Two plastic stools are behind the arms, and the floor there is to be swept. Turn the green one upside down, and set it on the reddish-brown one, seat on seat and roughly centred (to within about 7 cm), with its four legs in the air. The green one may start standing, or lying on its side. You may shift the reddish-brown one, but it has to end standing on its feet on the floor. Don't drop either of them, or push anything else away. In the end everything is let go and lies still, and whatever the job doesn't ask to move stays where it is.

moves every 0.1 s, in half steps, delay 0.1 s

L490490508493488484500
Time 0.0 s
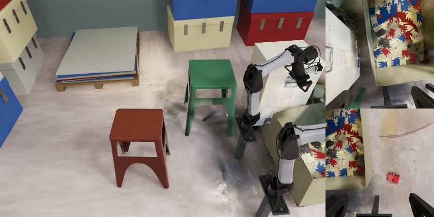C543 R698720396547588504505502400092 L691722528545589501504499400092

L479478514486476468500
L443468527481458447500
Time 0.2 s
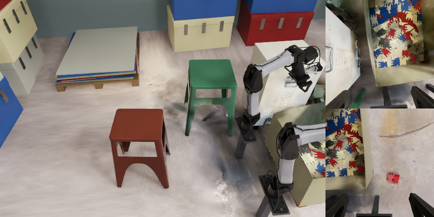C543 R698720396547588504505502400092 L690723528545589502507498400092

L415448533479446428500
L403446532482440420500
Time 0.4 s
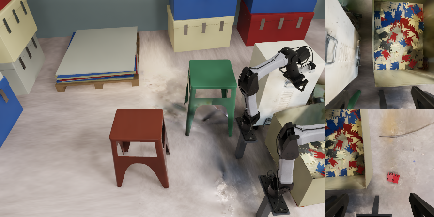C543 R698720396547588504505502400092 L681723533557582507524491403092

L410448528487440419500
L429462528492442423500
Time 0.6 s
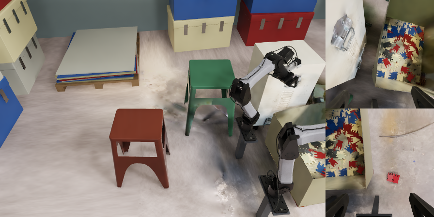C543 R698720396547588504505502400092 L673721536567573516538486408092

L438468530496444425500
L449468538502444427500
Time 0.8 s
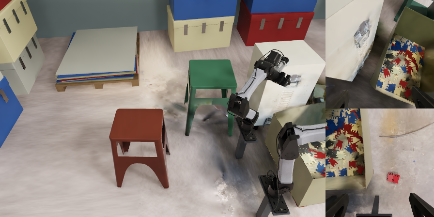C543 R698720396547588504505502400092 L663720540575557534556474421092

L452462543508444426500
L451458547516448428500
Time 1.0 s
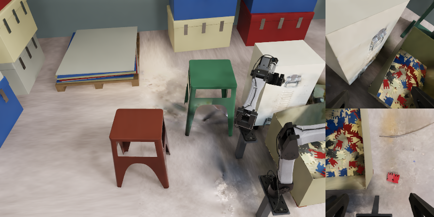C543 R698720396547588504505502400092 L658721544574549547565467432092

L448456550521448431500
L437458554527452434500
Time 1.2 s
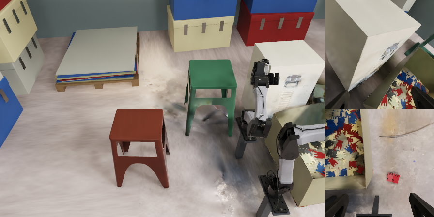C543 R698720396547588504505502400092 L651721550568536564573456447092

L429460554528458438500
L399468552526456444500
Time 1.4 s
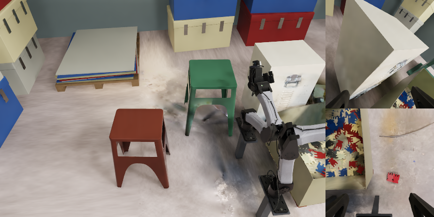C543 R698720396547588504505502400092 L643721556557523579575446462092

L384478542525458450500
L367490520521458458500
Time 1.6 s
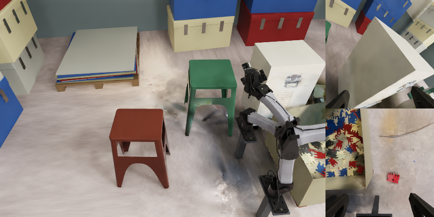C543 R698720396547588504505502400092 L631722563541511590571434476092

L362500503516460465500
L354504483513458470500
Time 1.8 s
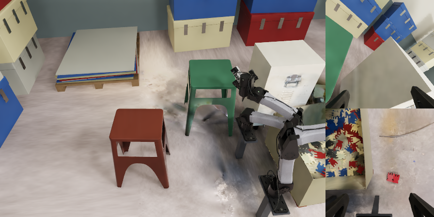C543 R698720396547588504505502400092 L617725565524503597565425486092

L346514475509458469500
L345534470510458463500
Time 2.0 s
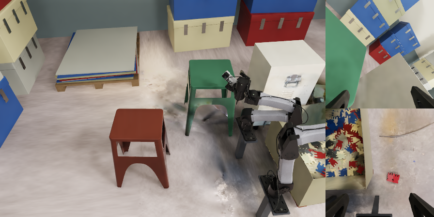C543 R698720396547588504505502400092 L602727564508499600557418495092

L349544471513458460500
L372554478513466460500
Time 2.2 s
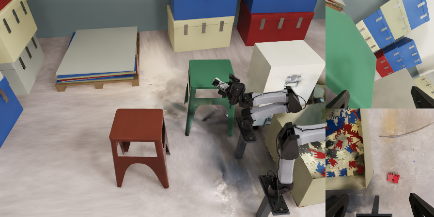C543 R698720396547588504505502400092 L585735561492498600538407502092

L387554484514468462500
L405550486513470468500
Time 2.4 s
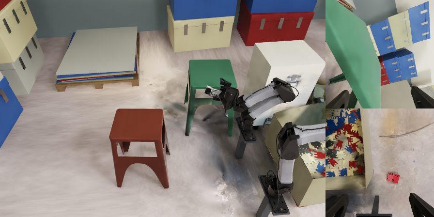C543 R698720396547588504505502400092 L575743560484499599520402502092

L418548482510472472500
L437534490508476481500
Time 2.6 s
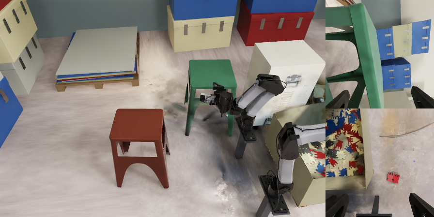C543 R698720396547588504505502400092 L568750560478501598504400502092

L447524501506480489500
L466510515505490497500
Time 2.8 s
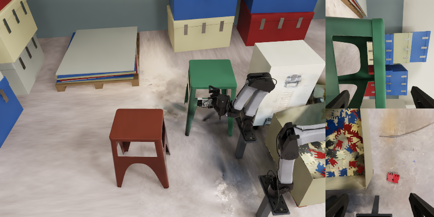C543 R698720396547588504505502400092 L564755559473502596497400501092

L482500525502496500500
L489486520502500509500
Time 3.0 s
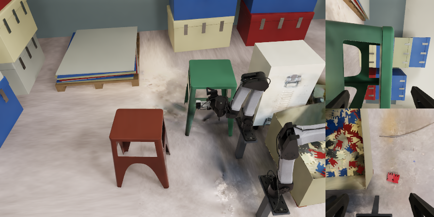C543 R698720396547588504505502400092 L563757561472503596493400501092

L490480510502498511500
L485480503502496511500
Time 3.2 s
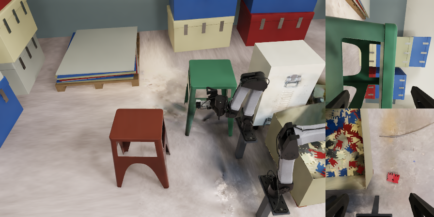C543 R698720396547588504505502400092 L563757562473503596493400501092

L487482503502498511500
L489482504502498511500
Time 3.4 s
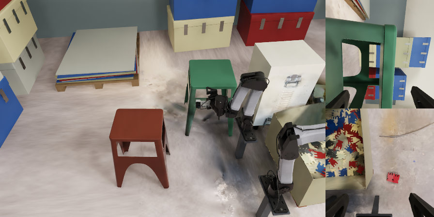C543 R698720396547588504505502400092 L563757562472503596493400501092

L489482504502498511500
L491484502500500508500
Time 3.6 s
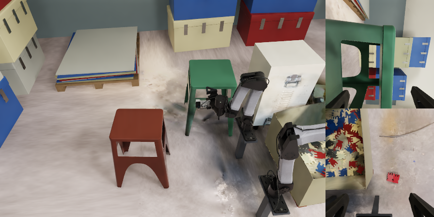C543 R698720396547588504505502400092 L562756562472502596495400501092

L494490501
L498494502
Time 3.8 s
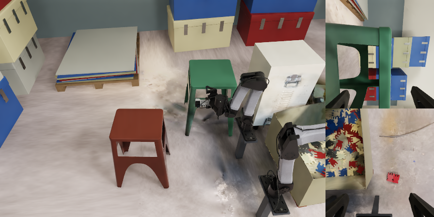C543 R698720396547588504505502400092 L562755562472501596497400500092

hold
hold
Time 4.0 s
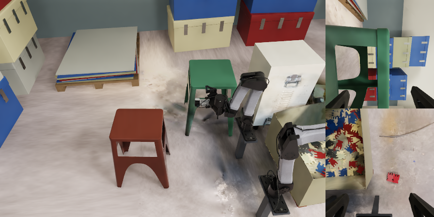C543 R698720396547588504505502400092 L561755562472501596497400500092

hold
L492502507500496498500
L481502514500490498500
L471498529500488498500
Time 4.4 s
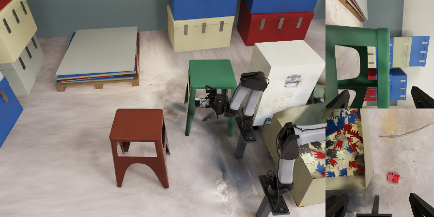C543 R698720396547588504505502400092 L561754563471501596498400500092

L463496537500488498500
L464500543498490498500
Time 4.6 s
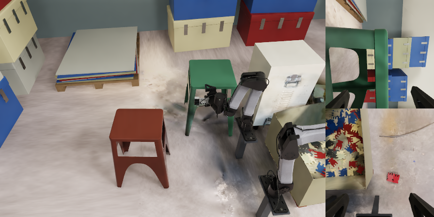C543 R698720396547588504505502400092 L560753567470500595500400500092

L466508546499492496500
L469516547497492493500
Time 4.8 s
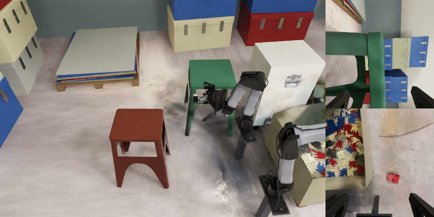C543 R698720396547588504505502400092 L558751571470499595500400499092

L471520547497492493500
L471516547497494495500
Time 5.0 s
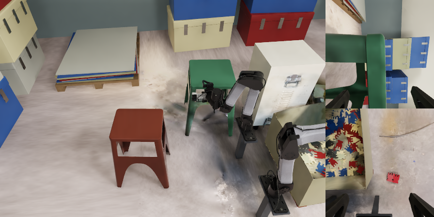C543 R698720396547588504505502400092 L557752575470500595499400500092

L471516547497494495500
L477514542497496495500
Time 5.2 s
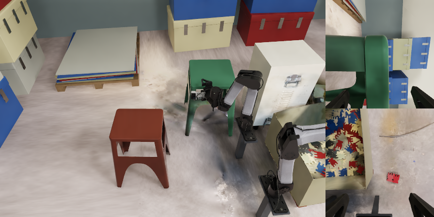C543 R698720396547588504505502400092 L556752578470500595499400500092

L482514537497498495500
L487514522
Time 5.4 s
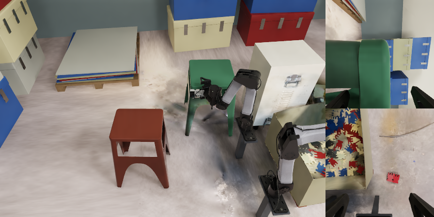C543 R698720396547588504505502400092 L554752583470500596499400500092

L490516510497498497500
L493518503497498497460
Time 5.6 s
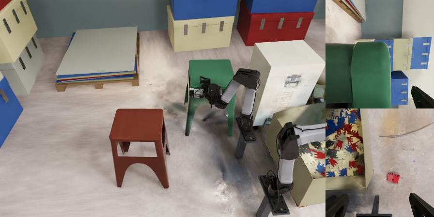C543 R698720396547588504505502400092 L554752584470500595499400500092

L494518501497498497460
L496518501497500497460
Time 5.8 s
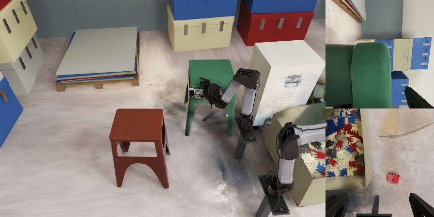C543 R698720396547588504505502400092 L554752584470500595499400500063

L496516501497500497460
L496516501497500497460
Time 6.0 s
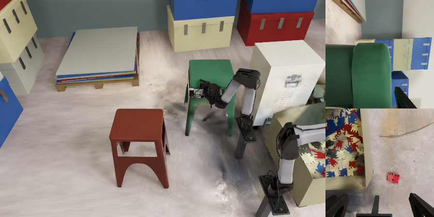C543 R698720396547588504505502400092 L554752584470501595498400501035

L496504501500500500475
L498506500501500496476
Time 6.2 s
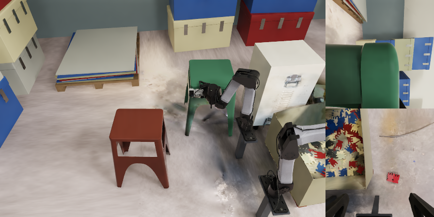C543 R698720396547588504505502400092 L553753584470501595499400501025

L498506500501500496476
L498506500
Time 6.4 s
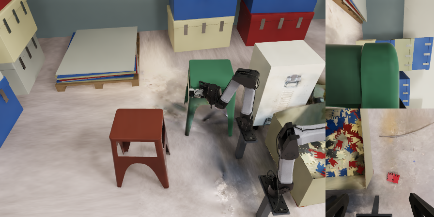C543 R698720396547588504505502400092 L553753584470501595499400501025

L498504500
L498506500
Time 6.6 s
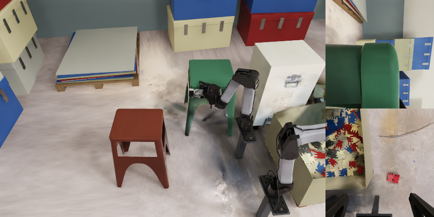C543 R698720396547588504505502400092 L553753584470501595499400501025

L498506500
L498504500
L498504500
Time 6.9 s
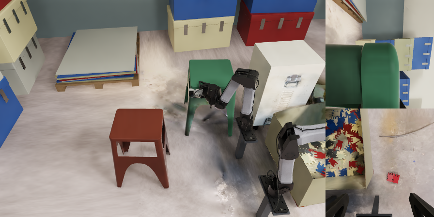C543 R698720396547588504505502400092 L553753584470501595499400501025

L500504500
L498504500
L498504500
L500504500
L500504500
L500504500
L500504500
L498504500
L498478498510498492490
L497450497519498486490
L497430497524498483490
L495412497529498480490
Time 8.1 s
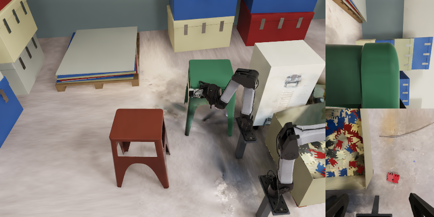C543 R698720396547588504505502400092 L553753584470501595499400500025

L494402499527498479490
L497396497524498483490
